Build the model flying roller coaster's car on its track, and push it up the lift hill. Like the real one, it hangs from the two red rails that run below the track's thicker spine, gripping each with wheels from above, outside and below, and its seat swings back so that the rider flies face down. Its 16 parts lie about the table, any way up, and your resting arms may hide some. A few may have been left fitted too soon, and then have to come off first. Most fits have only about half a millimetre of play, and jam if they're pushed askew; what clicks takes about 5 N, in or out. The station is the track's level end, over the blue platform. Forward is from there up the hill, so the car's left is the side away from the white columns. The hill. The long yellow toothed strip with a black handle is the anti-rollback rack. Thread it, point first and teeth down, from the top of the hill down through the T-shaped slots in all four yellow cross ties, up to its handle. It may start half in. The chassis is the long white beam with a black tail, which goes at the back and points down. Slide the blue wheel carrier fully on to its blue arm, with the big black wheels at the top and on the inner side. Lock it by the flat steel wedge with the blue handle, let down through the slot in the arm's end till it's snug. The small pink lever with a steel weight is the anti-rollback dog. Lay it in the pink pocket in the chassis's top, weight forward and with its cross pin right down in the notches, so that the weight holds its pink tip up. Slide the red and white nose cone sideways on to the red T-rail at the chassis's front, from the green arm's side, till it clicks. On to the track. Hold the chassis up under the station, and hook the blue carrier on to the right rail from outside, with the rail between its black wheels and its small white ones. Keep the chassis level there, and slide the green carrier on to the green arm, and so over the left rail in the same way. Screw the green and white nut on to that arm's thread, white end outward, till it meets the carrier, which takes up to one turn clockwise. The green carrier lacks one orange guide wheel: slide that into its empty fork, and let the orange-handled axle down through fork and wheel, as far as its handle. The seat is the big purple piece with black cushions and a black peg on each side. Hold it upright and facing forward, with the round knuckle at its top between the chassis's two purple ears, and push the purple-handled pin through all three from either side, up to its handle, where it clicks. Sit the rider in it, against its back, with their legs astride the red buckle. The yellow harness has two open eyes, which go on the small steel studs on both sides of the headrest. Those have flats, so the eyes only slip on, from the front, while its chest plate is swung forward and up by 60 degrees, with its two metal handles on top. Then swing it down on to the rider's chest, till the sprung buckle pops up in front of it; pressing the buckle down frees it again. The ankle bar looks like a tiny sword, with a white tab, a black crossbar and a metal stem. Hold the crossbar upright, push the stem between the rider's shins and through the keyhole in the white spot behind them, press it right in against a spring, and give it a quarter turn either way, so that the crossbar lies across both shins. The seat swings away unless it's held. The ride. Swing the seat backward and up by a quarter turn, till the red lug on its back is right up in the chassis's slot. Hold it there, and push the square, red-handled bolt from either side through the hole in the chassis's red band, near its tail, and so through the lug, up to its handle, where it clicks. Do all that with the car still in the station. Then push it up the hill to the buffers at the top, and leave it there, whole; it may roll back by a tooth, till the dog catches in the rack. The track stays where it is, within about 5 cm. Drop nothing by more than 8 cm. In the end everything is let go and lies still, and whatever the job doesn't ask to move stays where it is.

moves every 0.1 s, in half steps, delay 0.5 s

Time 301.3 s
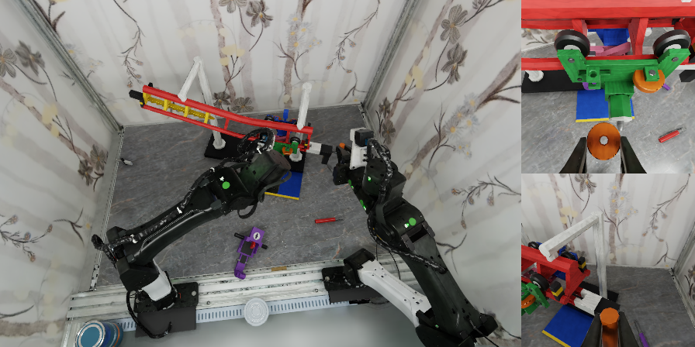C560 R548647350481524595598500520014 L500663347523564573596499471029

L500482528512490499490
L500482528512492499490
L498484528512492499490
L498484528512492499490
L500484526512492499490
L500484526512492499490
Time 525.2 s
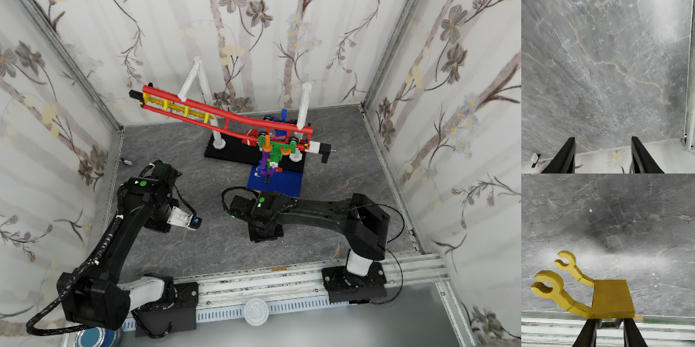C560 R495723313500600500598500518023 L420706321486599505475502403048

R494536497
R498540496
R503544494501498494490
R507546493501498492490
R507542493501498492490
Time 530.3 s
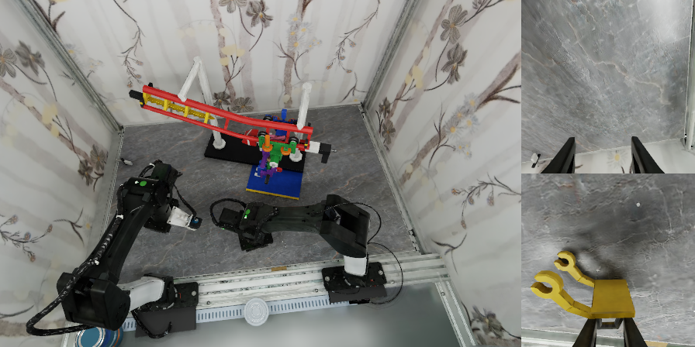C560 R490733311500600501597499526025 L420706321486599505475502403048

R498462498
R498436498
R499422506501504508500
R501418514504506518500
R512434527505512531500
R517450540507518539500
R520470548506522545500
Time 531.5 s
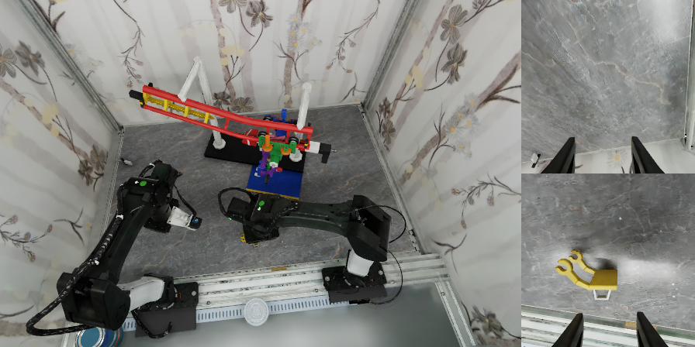C560 R495722316488599505598511518044 L420706321486599505475502403048

R481460553511516561500 L529508494500510502500
R480458550513514559500 L557514489498522502500
R474456540512510551500 L563518487498526502500
R476454540512510551500 L565520490500524502500
R478452542512510551500 L569522492500524504500
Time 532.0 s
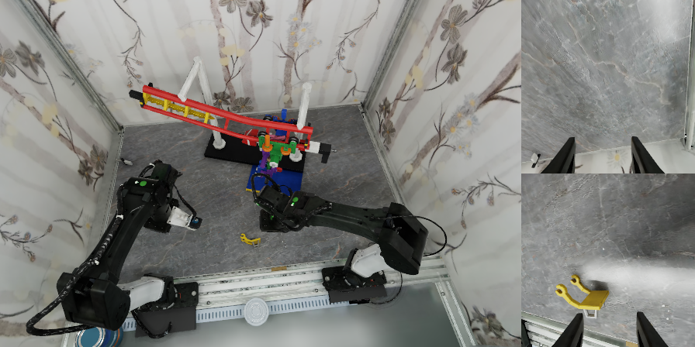C560 R500721325464592514593536505044 L420706321486599505475502403048

R482456541512510547500 L567522494500522504500
R484452541512510549500 L567524496500522504500
R484448543514510551500 L569524496500522504500
R487448539514510549500 L564522498502520504500
R486446541516510550500 L568524498502522504500
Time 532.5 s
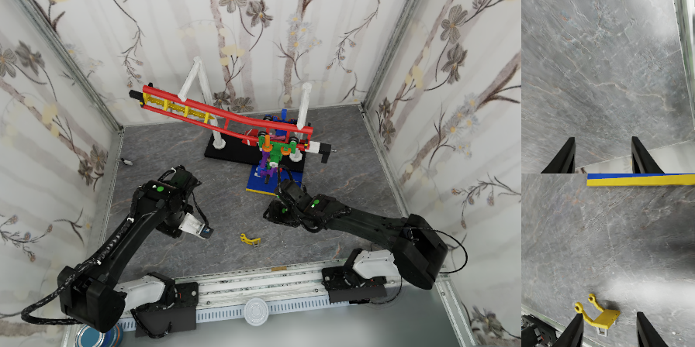C560 R503720332445580524582557498044 L433708318486599506455500411048

R484442543518508552500 L574522501502524502500
R486442541516508550500 L570518504504522500500
R488438543518508552500 L578514507504524500500
R488436543520508552500 L586510508506526499500
R490440541518508548500 L582510507504524498500
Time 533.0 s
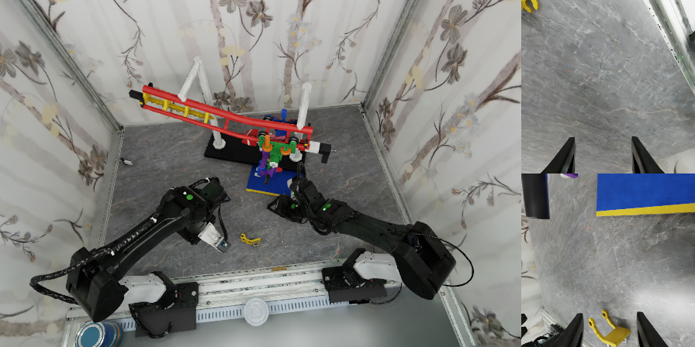C560 R505719338434568533569572492044 L447713314485599506438496422048

R492442541518508548500 L582514505504526498500
R494440542520508550500 L584514503504528498500
R495442538520508548500 L580512503504528498500
R497436538520508548500 L584514503502530498500
R496428540524508548500 L580514503502530498500
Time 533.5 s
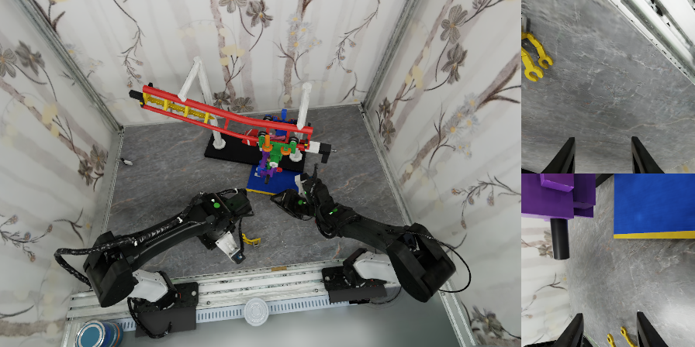C560 R507717345426552542553584489044 L459717311484599507425492435048

R499428538524508546500 L578514503502530498500
R496434526523504538500 L556510505502520498500
R493436513522498528500 L548508506502518498500
R492438505520496522500 L544506506502516500500
R494450501517494516500 L546508504502516500500
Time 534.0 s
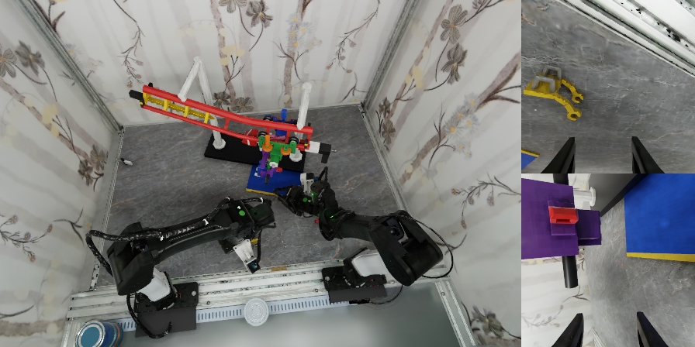C560 R509716352422534552532594487044 L475720309485599509413491451048

R494462499513494513500 L542510504502516500500
R496468498511494511500 L534508505502512500500
R496470498509496509500 L530506507502510500500
R496474498509496509500 L532506507502510498500
R496474498507496507500 L530506507502510500500
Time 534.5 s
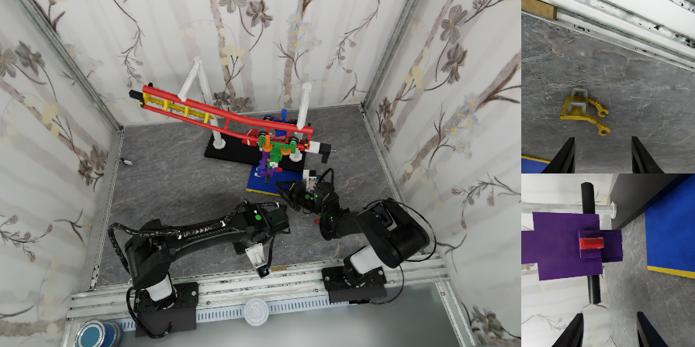C560 R509712356421522557521597491044 L484722308487599510408491463048

R496474498507496507500 L530506505502510500500
R496474498507496507500 L526506506502508500500
R496474498509496507500 L518504506502506500500
R496474498509496507500 L511504507
R496474498509496507500 L511504509
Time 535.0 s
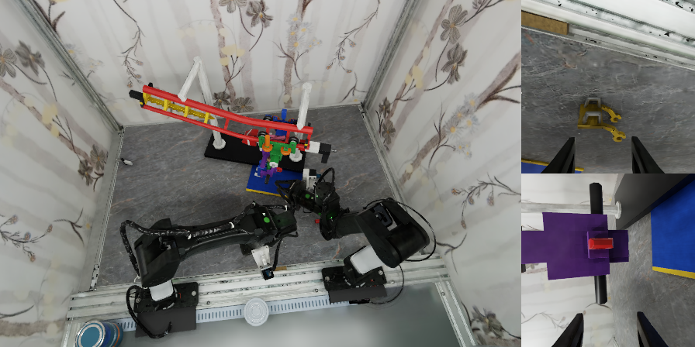C560 R509711356420521557520598492044 L488723307487599510406491468048

R496474498509496507500 L511504509
R496474498509496507500 L511504509
R498478498507496507500 L511504509
R500482498506498505500 L511504509
R500490500 L509504507
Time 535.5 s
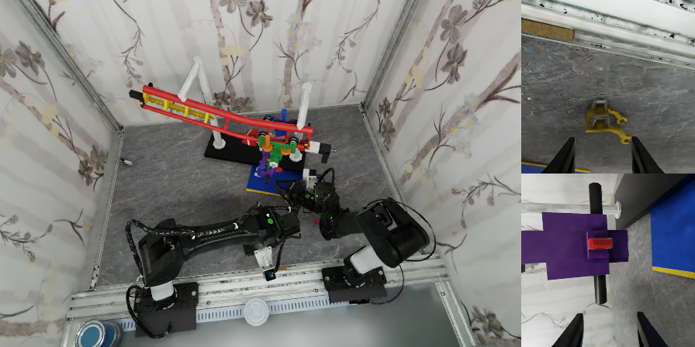C560 R509711356420521557520598492044 L489723307487599510405491471048

R500494500 L505502507
L504498504
L502498504
L502498504
hold
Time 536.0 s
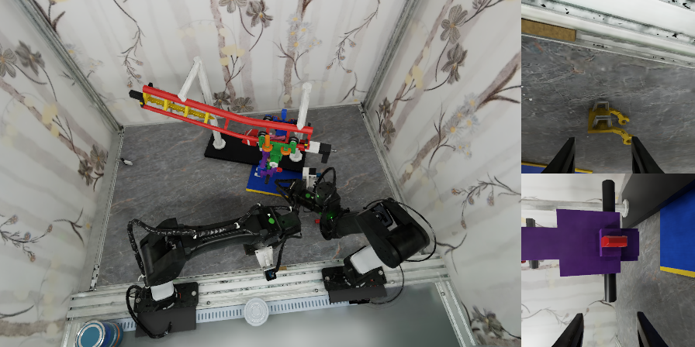C560 R508709356419517556517598495044 L490724308487599510405490472048

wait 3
R492500505500498500493 L499514510
R485502511500498500493 L497530516500498502500
R485502511 L495530516
R479502516 L491536513
R474500518 L485538515
R474498518 L483534513
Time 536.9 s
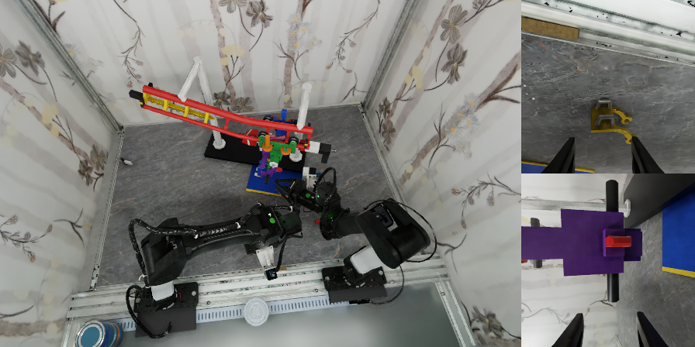C560 R508708356419516556517598496042 L491724308488599511404491472048

R474500518500500500495 L483532509
R478502518500502500495 L485528507
R478502520 L484528505
R478504520 L484528505
R478502522 L482528504497496506500
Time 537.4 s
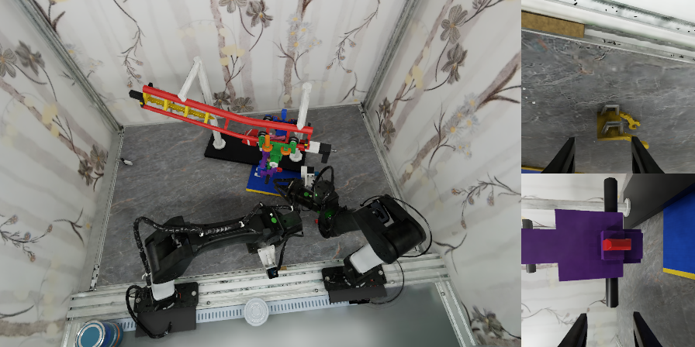C560 R506709357418516555517598496038 L492729310488599512404491473048

R478504522500502498500 L482528504498496504500
R482502519 L482524504
R487504515 L482520502
R491506511 L484514503
R491508509 L484514501
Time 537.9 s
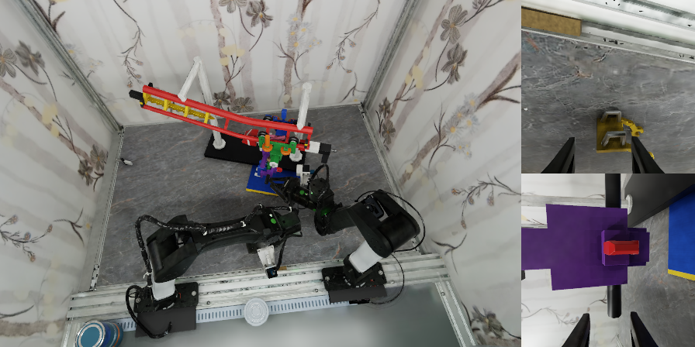C560 R503709358418516554517599496034 L492732311488599512404492473048

R491508509 L482514500497498506500
R491508509 L482514500497498506500
R493508509 L482512500497498506500
R493508511 L482512500497498506500
R493508511 L482510500497498506500
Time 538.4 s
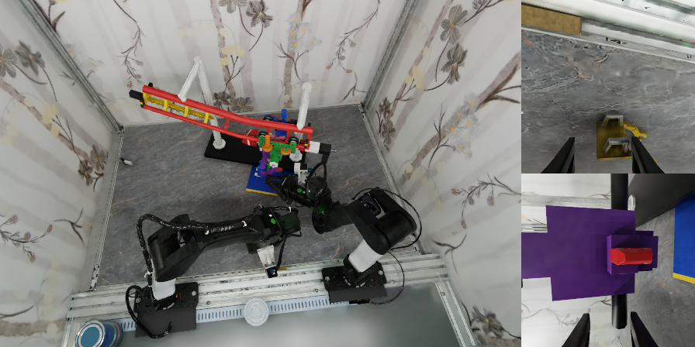C560 R501708360417516554516599496034 L492733311489599512404492472048

R493508511 L482510500497498506500
R493508509 L482510500498496504500
R493508509 L482510500
R493508507 L482510500498496504500
R495510506 L482510500498496504500
R495508506 L482510500498496504500
R495508506 L484508499
R495506506 L492504499
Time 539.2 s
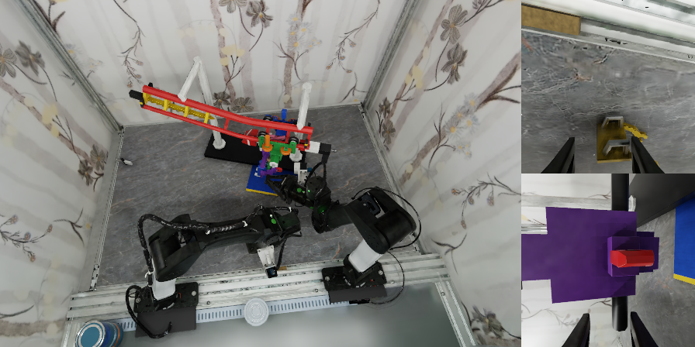C560 R501708360418516554516599496034 L492734311488599512404492473048

R495508506
R495508506
R495508506
R495506506
R495506506
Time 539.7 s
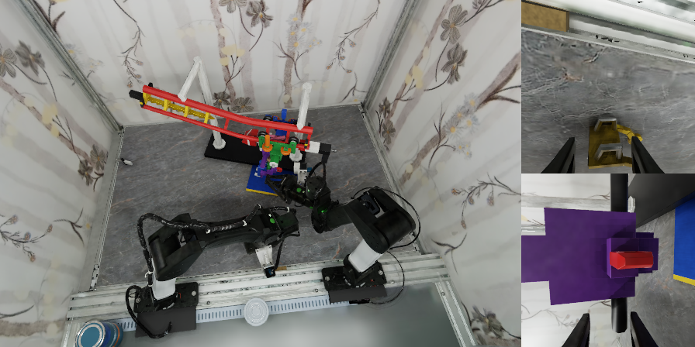C560 R501709360418516554516599496034 L490735311486598511405490472048

R496506504
R496506504
R496506502
R496506504
R498508502
R498508504
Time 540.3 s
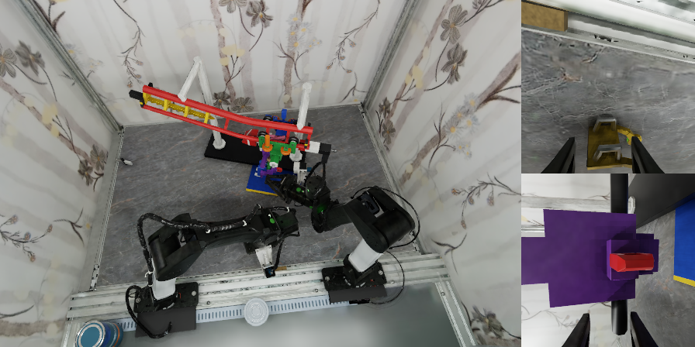C560 R501709361418516555516599496034 L489735311486598511405490472048

R498510504498502498491 L498496500
R498514504498502498491 L498496502
R498512504498502498495 L498496502
R496506502 L500494502
R496500502 L500494500
R496498502 L500494498
R498498504 L500494498
L500494498
L500496498
R498498504 L500496498
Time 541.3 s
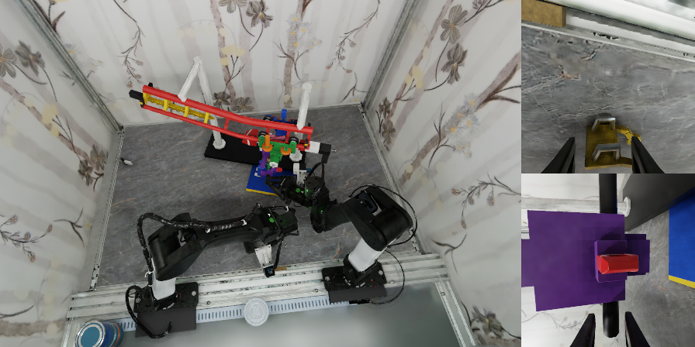C560 R501710361418518555518598495025 L489735312486598511405490471048

L500494498
L500494498
L500494498
L500494498
L500496498
L500494498
L500496498
L500496500
L500496498
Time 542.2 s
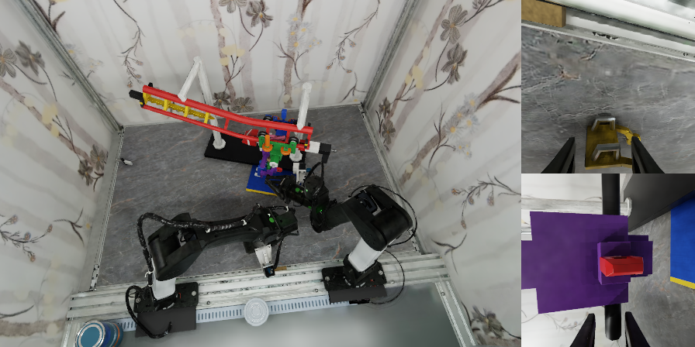C560 R500710361419517555517598495025 L489735312486598511405490471048

L500496498
L500496498
L500496500
L500496500
L500496498
L500496498
L500496498
L500496500
R500496498500498500475 L500496500500502500461
R500494498500498500475 L500496498500502500461
R500492498502498500488 L500496500500502500480
R500492498502500500488 L500496500500502500481
R500492498502500500488 L500496500500502500481
R500492498 L500496500500502500481
R500492498 L500480498
R500492498 L500468498
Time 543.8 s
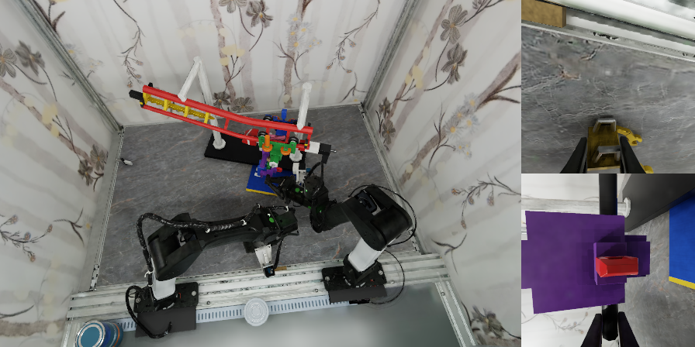C560 R500710361419518555518598495014 L489735312486598511405490471028

R500492498 L500458500
R500492498 L506462501
R500494498 L508466503
R500494498 L504470500
R500494500 L504470500
R500494500 L506468501
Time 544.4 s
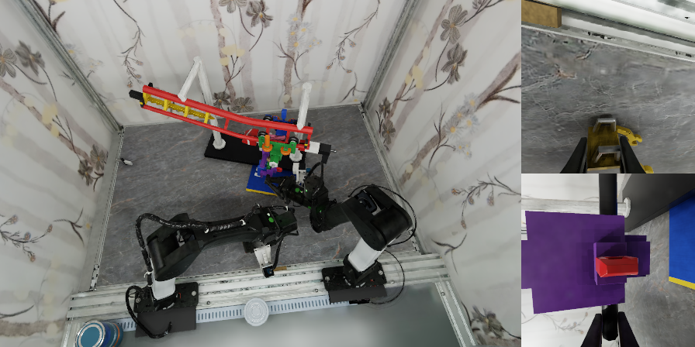C560 R500710361419518555518598495014 L488733311485598510405489471028

R500494500 L508468501
R500494500 L508468501
R500494500 L506474501
R500494500 L506480501
R500494500 L506484501
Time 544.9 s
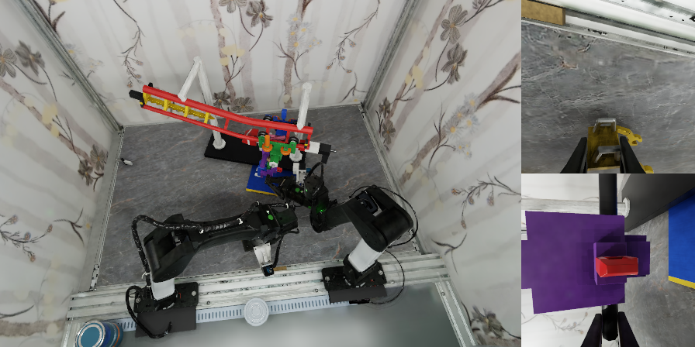C560 R501710361419518555518598494014 L488729311485598510405489472028

R500494500 L508486503
R500494500 L510486503
R500494500 L510488503
R500494500 L510488503
R500494500 L510488503
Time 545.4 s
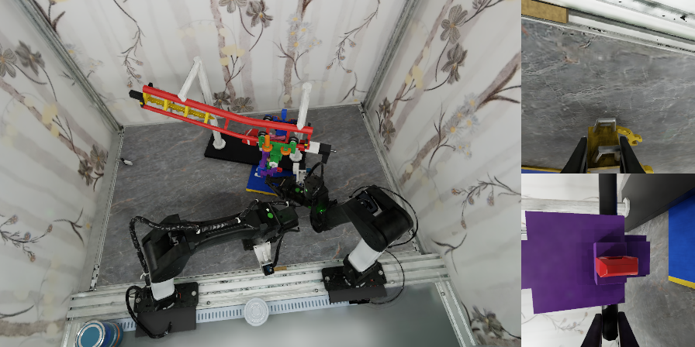C560 R501710361419518555518598494014 L488726311485598510405488472028

R500494500 L510488503
R500494500 L510488503
R500494500 L510488503
R500494500 L510488503
R500494500 L508490503
R500494500 L504494500
R500494500
R500496500
R500496500
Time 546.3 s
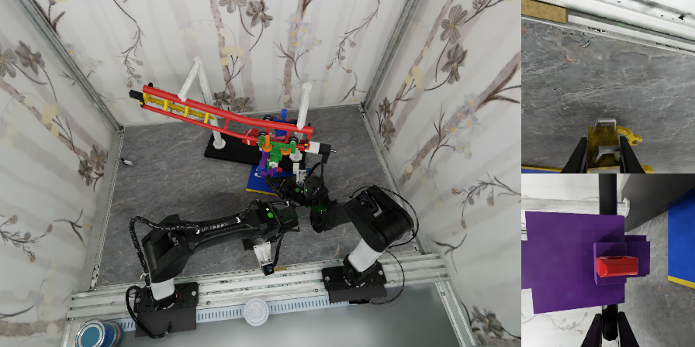C560 R501710361419518555518598494014 L488726312485598510405489472028

R500496500
R500496500
R500496500
R500496500
R500496500
R500496500
R500496500
R500496500
R500496500
R500496502
R500496502
R500496502 L500512500
R500496502 L500524500502498498490
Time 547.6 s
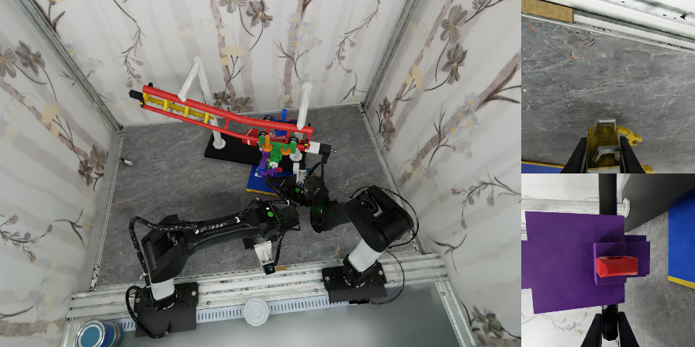C560 R501710361419518556518598494014 L489725312486598511405490472028

R500496502 L500524500
R500496502 L498532500
R500496502 L498532502
L500534502
L498530502502498500490
R498496500 L498532500
L496536500502498500490
L496538502
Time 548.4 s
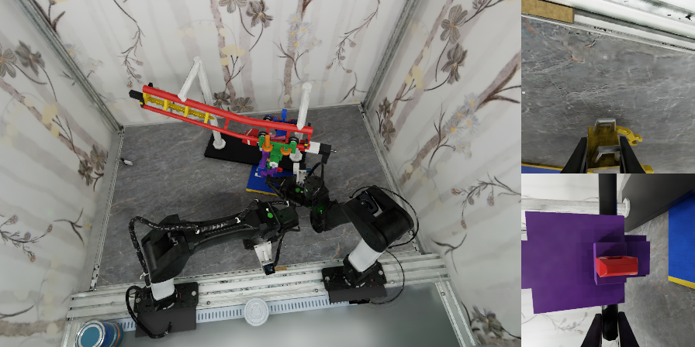C560 R501710361419518556518598494014 L489726312487599511405491472028

L496538502
L498530502
L496528502
L494526501
L492526499
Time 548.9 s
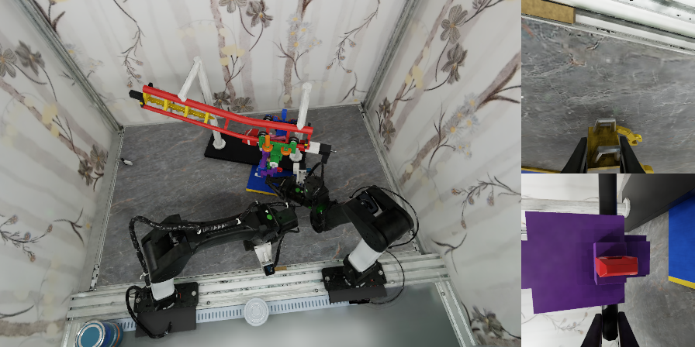C560 R501710361419518556518598495014 L489729312488599511404492472028

L492524499
L490524499
L490524499
L490524499
L490524499
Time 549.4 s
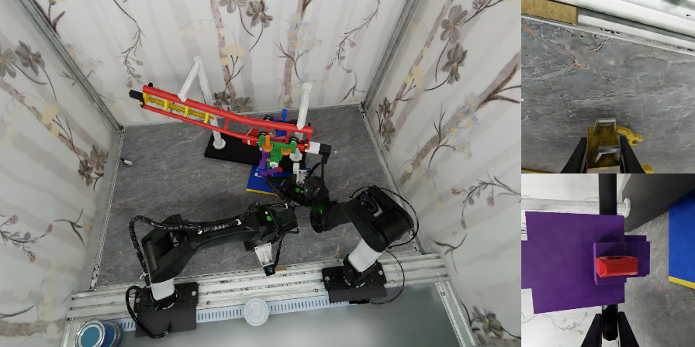C560 R501710361419518556518598495014 L490730312490599512404494472028

L490524499
L492520499
L498516502
L500512502
L498508502
L496506502
L496504502
L496504502
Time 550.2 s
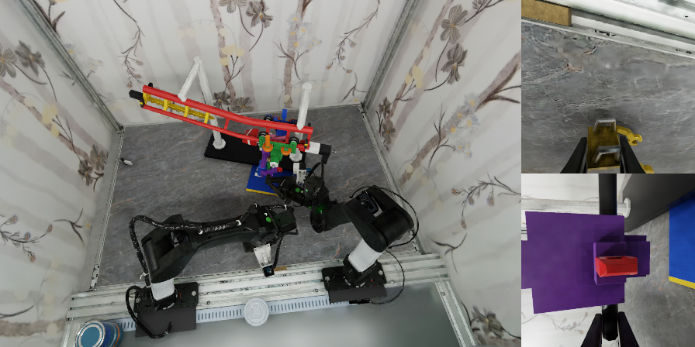C560 R501710361419518556518598495014 L489732312489599512404493472028

L496504502
L496504502
L496504502
L496504502
L496504500
L498504500
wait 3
L500502500
L500506500
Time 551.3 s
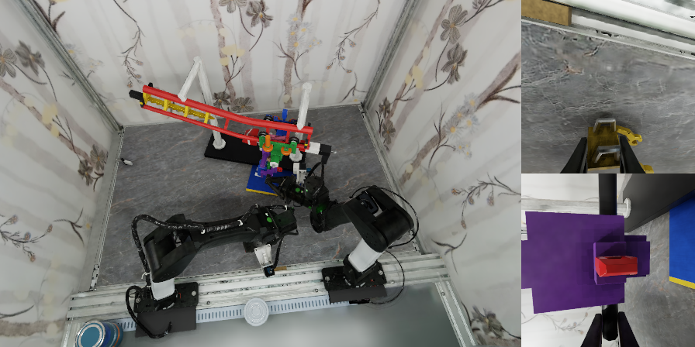C560 R501710361419518556518598495014 L489733312488599512405492471027

L500510500
L500512500
L502512500
L502510500
L502510502
L502512502
L500500500
hold
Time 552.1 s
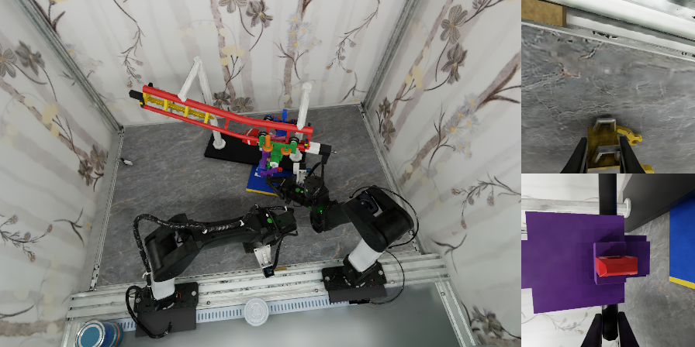C560 R501710361419518556518598495014 L489735312488599511405491471027

hold
hold
L500500500500500500514
L500500500500500500512
L500500500500500500510
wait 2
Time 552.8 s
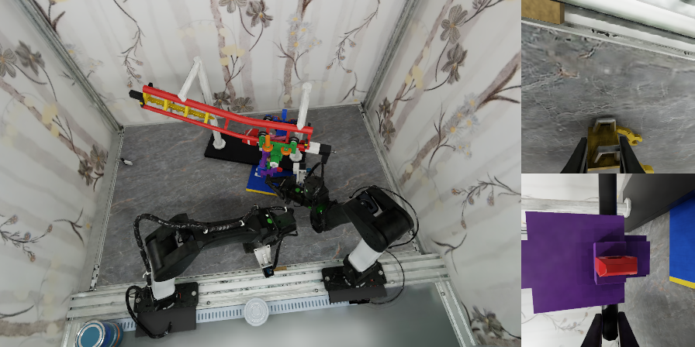C560 R501710361419518556518598495014 L489735312487598512405491471027

hold
L500498502496498502500
L498498502492496503500
L498498502490494503500
L498494504486492503500
L498490504484492503500
L498490502484492505500
L500490498486494503500
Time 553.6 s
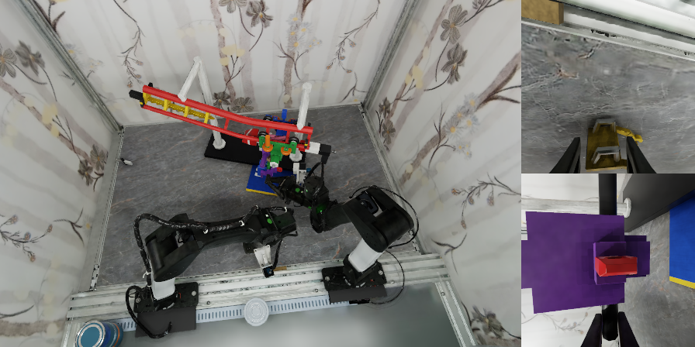C560 R501710361419518556518598495014 L488736312487598512405490471039

L499492494490498503500
L499492492492498501500
L501492494492498499500
L502492496494498499500
L502492496494498499500
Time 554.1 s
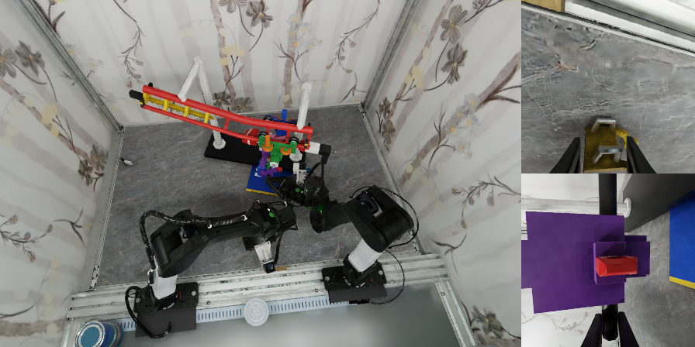C560 R501710361419518556518598495014 L488736314484599506407486467039

L502492496
L502492496
L502492498
L502492498
L502494498
